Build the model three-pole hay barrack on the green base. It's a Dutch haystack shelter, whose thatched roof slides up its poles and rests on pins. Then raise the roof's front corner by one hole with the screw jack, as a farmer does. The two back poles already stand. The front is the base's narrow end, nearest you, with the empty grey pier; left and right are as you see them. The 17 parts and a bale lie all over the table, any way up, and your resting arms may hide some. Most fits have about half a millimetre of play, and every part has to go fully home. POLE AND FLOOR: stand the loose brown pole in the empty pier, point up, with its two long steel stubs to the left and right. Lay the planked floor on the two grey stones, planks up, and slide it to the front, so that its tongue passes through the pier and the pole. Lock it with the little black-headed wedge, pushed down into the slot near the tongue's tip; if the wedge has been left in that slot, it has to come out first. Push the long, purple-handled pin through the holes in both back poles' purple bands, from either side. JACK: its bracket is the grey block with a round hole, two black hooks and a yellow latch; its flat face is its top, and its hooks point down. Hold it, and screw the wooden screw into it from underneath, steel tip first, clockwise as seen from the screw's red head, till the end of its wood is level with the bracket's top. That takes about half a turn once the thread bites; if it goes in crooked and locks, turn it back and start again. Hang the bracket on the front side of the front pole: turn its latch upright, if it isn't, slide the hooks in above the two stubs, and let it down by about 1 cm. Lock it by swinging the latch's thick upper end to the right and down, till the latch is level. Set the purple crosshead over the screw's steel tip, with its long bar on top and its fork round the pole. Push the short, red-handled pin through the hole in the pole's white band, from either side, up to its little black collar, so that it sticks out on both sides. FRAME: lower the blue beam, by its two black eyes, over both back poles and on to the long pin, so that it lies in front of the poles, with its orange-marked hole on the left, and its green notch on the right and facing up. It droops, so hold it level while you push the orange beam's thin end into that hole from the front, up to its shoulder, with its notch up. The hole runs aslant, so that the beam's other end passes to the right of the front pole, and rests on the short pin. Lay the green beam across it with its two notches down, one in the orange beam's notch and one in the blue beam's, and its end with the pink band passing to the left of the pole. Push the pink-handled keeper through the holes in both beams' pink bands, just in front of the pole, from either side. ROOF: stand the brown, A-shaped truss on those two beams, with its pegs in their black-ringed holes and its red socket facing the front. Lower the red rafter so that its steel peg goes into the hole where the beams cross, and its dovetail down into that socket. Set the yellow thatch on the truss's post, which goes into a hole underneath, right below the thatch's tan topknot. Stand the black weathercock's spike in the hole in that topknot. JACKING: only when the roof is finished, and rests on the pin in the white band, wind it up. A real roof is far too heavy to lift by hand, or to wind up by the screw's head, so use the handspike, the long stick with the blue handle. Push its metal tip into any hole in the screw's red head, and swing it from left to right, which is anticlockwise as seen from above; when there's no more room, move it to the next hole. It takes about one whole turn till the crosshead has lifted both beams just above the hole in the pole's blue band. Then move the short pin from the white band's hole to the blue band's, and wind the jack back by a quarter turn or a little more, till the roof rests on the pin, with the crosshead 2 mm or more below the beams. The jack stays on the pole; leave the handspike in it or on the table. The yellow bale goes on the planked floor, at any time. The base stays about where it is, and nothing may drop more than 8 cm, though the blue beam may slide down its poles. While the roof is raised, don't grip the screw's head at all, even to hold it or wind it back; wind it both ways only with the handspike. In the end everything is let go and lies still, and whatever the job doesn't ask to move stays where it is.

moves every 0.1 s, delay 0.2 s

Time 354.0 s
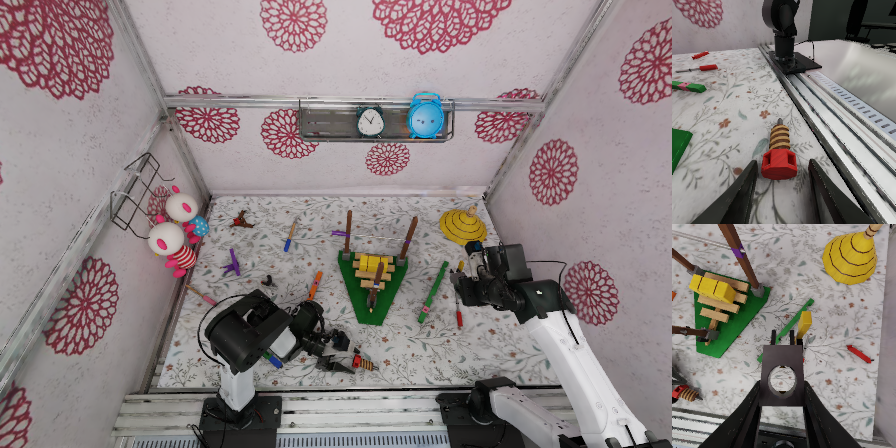C552 R585679340493586551599500515038 L520722305589534470468501405053

L504501504501497502500
L503501504501497502500
L503502503501498502500
L503501503
L502500503
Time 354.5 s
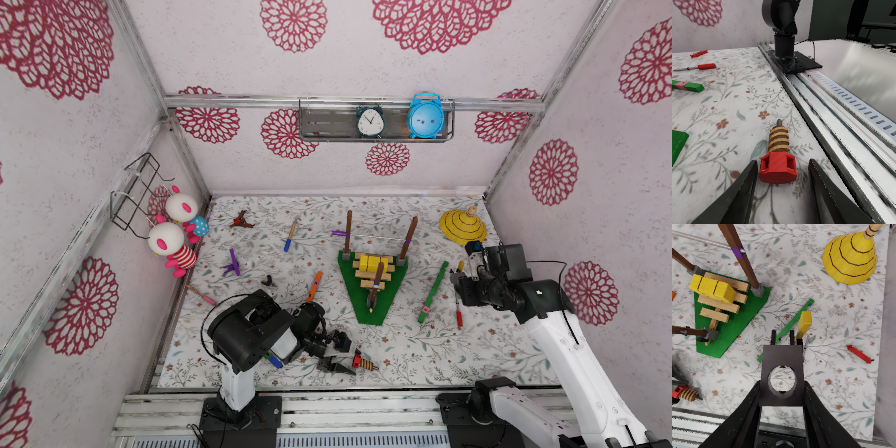C552 R585679340493586551599500515038 L520722305589535470468500405053

L502499503
L502499502
L502498502
L501498502
L501498501
